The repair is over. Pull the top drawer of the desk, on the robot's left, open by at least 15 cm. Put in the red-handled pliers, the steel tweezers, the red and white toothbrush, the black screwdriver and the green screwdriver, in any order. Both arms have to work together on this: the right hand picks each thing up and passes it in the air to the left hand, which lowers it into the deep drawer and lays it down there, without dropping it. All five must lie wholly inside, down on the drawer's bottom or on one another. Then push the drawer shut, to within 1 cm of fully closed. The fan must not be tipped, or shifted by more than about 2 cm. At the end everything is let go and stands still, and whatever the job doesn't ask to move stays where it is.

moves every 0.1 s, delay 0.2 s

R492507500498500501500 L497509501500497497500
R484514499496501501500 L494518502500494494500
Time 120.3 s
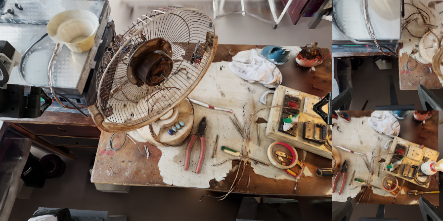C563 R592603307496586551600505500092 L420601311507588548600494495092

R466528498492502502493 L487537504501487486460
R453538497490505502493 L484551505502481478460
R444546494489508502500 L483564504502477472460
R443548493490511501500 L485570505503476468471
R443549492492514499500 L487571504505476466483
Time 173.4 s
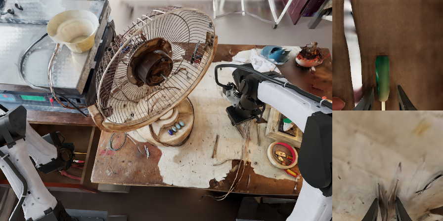C563 R560678330496600498592505540023 L383728320473587540500458591031

R476471502501509502490 L508456495499501500500
R477457503504510504490 L514452491498503500500
R477447502508515513490 L525448487497507500500
R473441499512520521490 L531447485496510500500
R464436489514525531490 L538445483497514500500
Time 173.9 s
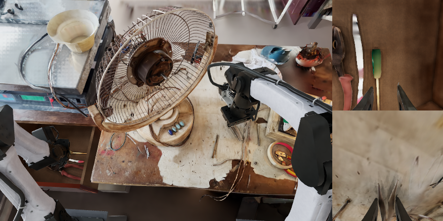C563 R554675327495600492594508532023 L387710318475589539502460592032

R459439478513529538490 L541442483499516501500
R455444470508528545490 L546441482501519501500
R454447465503526548490 L550441481503520500500
R453445462500522552490 L556445480507522498500
R453442459498518554490 L560449478509523496500
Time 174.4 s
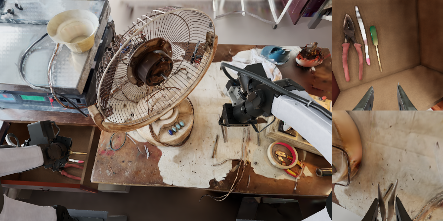C563 R539659320454587516589545509023 L405684311484590541520462591032

R453438454496510555490 L565457475511524492500
R453436448493503555490 L569462474512525489500
R453434440490493553490 L572467471512525485500
R454434432487485551490 L572469469512526483500
R458441434484481543490 L571470466512526479500
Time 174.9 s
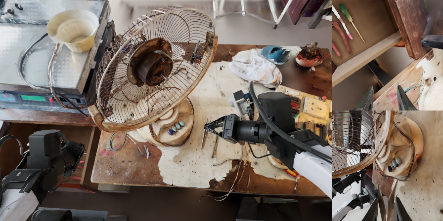C563 R521639309413537532542590509023 L432660300509580559545444569032

R464452437480479533490 L570470463511527477500
R474470455480484520490 L569470460509528474540
R482483472482490510490 L567469458508529473540
R491493486486496504490 L564466459507528471537
R497492491493499503490 L562462459506528469519
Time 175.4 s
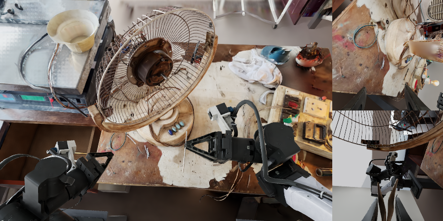C563 R506622290400497509498600506022 L460641284559552562544415531071

R500491495497500502490 L557459466504526469509
R501491496 L554458472502526471500
R501491496 L552462484501524477500
R501491496 L554472492499524483500
R501491496 L555490497498519492500
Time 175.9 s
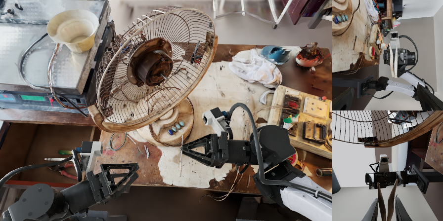C563 R505622289400497508497600499022 L482614273592502539501400502089

R501492496 L555500498497514497500
R500495498 L546498497499509498500
L537491499501504496500
L523494500501501497500
L514494502501499497500
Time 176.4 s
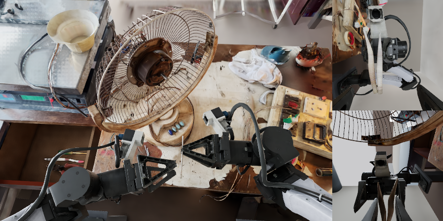C563 R505620288400496507496600500022 L502613273598494521493400504089

L506506509499496501500
L503517514497493505500
L502515512498494504500
L501510509499495503500
L500507506500497502500
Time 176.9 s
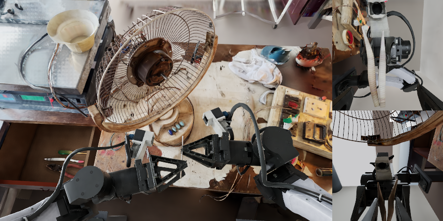C563 R505620288400496508496600500022 L505615275597496523494400505089

L500505505500497502500
L500505504
L501505504
L500504504
L501503502
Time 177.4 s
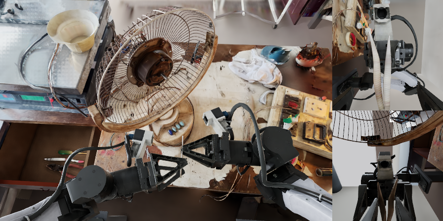C563 R505620288400496508496600500022 L505616276597497525495400505089

hold
hold
hold
hold
hold
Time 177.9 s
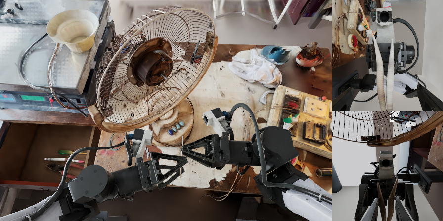C563 R505620288400496508496600500022 L505617276596498526496400506089

L500500499500501500460
L500500499500501500460
L500500499500501500460
L500500499500501500460
L500500500500501500462
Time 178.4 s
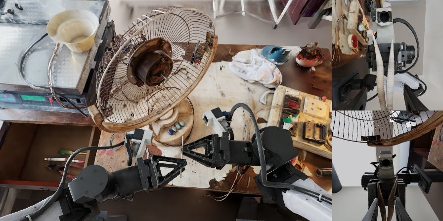C563 R505620288400496508496600500022 L505617276596498526496400505039

L500500500500500500479
L500500499500500500480
L500500499500500500480
R500500500500500500522
R500500500500500500522
R500500500500500500518
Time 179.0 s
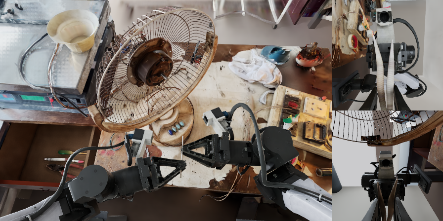C563 R505620288400496508496600500025 L505617276596498526496400505021

hold
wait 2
R508500500 L494500499499500500490
R516500499 L487501499
R537508501496506497500 L474510497491497501490
R554519504492511494500 L464524495483494504490
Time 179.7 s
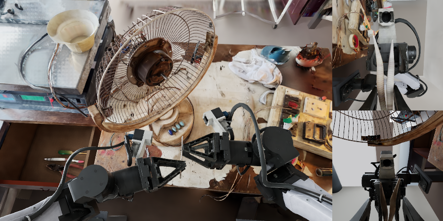C563 R506619288400495509495600500043 L504616276596498526497400505021

R567528507489520489500 L456541499473487508490
R571533510488526486500 L452547506468480509490
R573533510490530484500 L445550519470474513490
R573532512491532481500 L439549530475470515490
R575529513490533478500 L435545538482469518490
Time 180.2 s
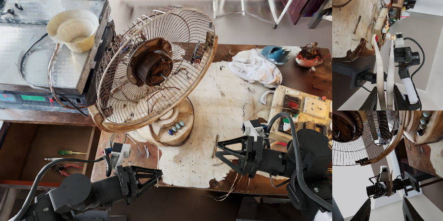C563 R534633291410519539507595468043 L487631275590525537511407536021

R578523515490532474500 L434538539487471520490
R583519514488530471500 L432532539490474521490
R587521510484528470500 L433523539493477521490
R592524504479524470500 L433522536492480521490
R595526497474522470500 L432524533490483521490
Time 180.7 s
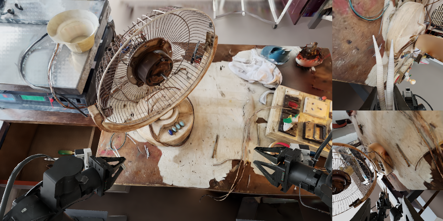C563 R566647291445557561509577437043 L458652292552562559515425565021

R597525492472518471500 L430526530489485518490
R598525487470516472500 L429528528489486517490
R597523483470513475500 L429530527490488514490
R594522480470511477500 L429530528491489513490
R576516482476507482500 L429535526492490512490
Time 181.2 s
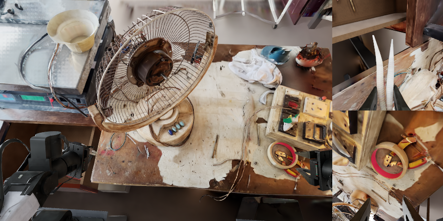C563 R602659287482589541506542410043 L429666304517583554508445583021

R558511484481505486500 L429540524492491512490
R536504489489503491500 L430545521493492511490
R522501494494502494500 L432549519493493511490
R513499497497501497500 L437551516494494510490
R511499499 L440550514495494510490
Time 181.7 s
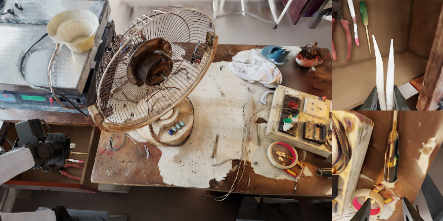C563 R620664282498598520505520402043 L401686315499590544500456590021

R510498501 L444548512497495510490
R509498501 L447546511498495510490
R507499501 L450544510498496510490
R504500500 L451543509499496510490
L452540508499496511490
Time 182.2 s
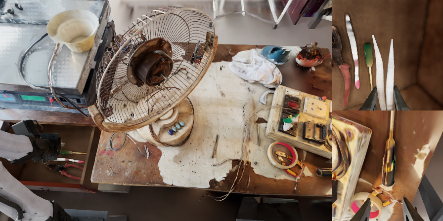C563 R623664282500598519505519402043 L380707322487590541499458591021

L454539506499496511490
L463530503499497509490
L472522500499497507490
L482512498499498505490
L488506498499498504490
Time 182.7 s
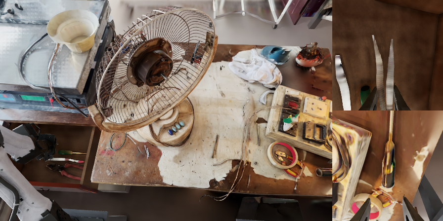C563 R623664282500598519504519402043 L366721327476588542500457590021

L492504497499498503490
L492504496499498502490
L493504496
L494504496
L495503496
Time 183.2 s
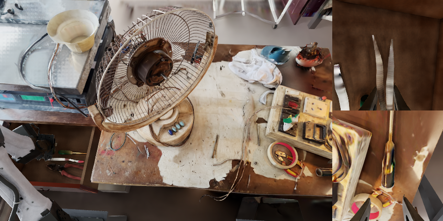C563 R623664282500598519504519402043 L364721327474587542501457590021

L496502498
L497501499
hold
hold
hold
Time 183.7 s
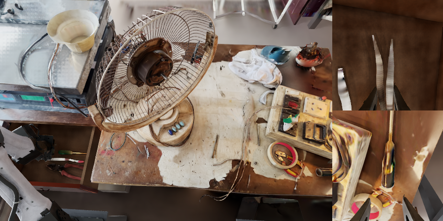C563 R623664282500598519504519402043 L363722326472587541500458591021

hold
R496511499499501501500 L500507501
R493521498497501503500 L499513502
R492533497496502503500 L500518501
R490542496496503504500 L501519499
R489540494496504504500 L502513498
R488535494496503503500 L503508497
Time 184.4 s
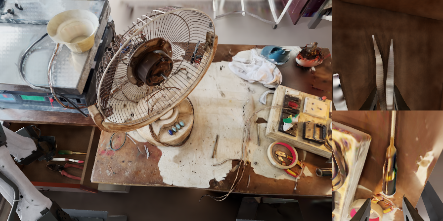C563 R624670283500598519504519402043 L362728327472587541501458591021

R491523497498503502500 L502501499
R493515498499502500500 L502500498
R494508499 L502500498
R493505498499501500500 L502500498
R492505497 L502500498
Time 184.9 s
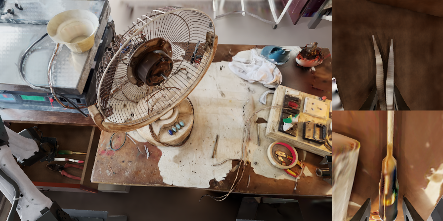C563 R625677284501598519501519402043 L362729327472587541501457590021

R492505497 L502500498
R492505497 L502500498
R492505497 L502500498
R492505497 L502500498
R493505497 L502500498
R496503498 L502500498
R497501498 L502500498
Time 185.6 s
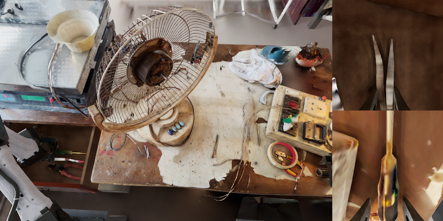C563 R624678283500598518501518402043 L362729327472587541501457590021

R497501499 L502500498
R497501499 L502500498
R498501499 L502500498
R498501499 L502500498
R498501499 L502500498
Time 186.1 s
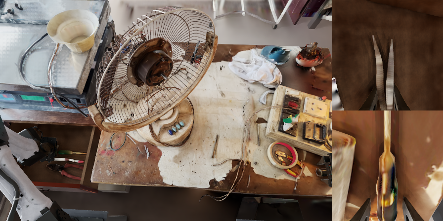C563 R624678283501598518500518402043 L363729327472587541501457590021

L502500498
hold
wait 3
R499500500500500501460 L500499501500500500514
R500500500500500501460 L500499501500500500514
R502491502501500500473 L500494502500500500512
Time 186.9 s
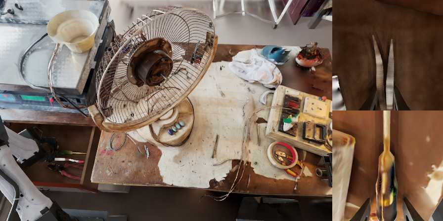C563 R624678283501598517500517402028 L363729326472587541501458591022

R502484502501500500473 L500492501
R497468501502500500473 L500478502
R496452504505500499490 L498466504
R483445512512498498490 L504454506503500500500
R469445518518497498490 L511450506504500498500
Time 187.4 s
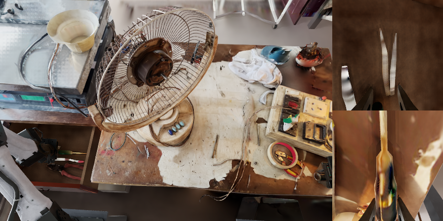C563 R618674278495599512499512401028 L366726323476590536499462593033

R446452517521493502490 L527455499503501493500
R430462513523491506490 L540460497502502490500
R419470508523487510490 L548459497502505490500
R416470507525484513490 L549454499502506492500
R416469506526479516490 L549447498503509494500
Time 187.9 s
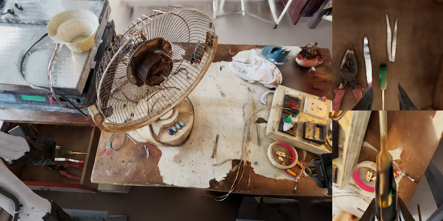C563 R596657282491593535513536408028 L378710316485594531498468595033

R415468504527476518490 L549442497504510496500
R415466501527472521490 L552440495506513498500
R415464499527470522490 L555439494508514499500
R417462494526469524490 L559441492511516498500
R419463488522468526490 L562443491513516496500
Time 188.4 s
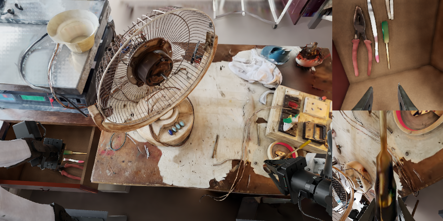C563 R561646285457569558534572440028 L400688307496595529513471595033

R422462482519468527490 L567448489515517493500
R424461477517467527490 L571451487517518490500
R426460471515468528490 L574454484518520486500
R428461468512469528490 L575455482519521482500
R435470470506473523490 L576455478519522478500
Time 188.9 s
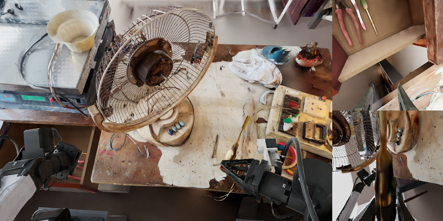C563 R525630280414523545521597490028 L428666297512589545537454581033

R442479474502478518490 L577454474519524475500
R460488484499487510490 L576453470517525471540
R474492494498495505490 L575451466515526468540
R488492502499500503490 L572447465513526465536
R494487505502502504490 L569443464512526463518
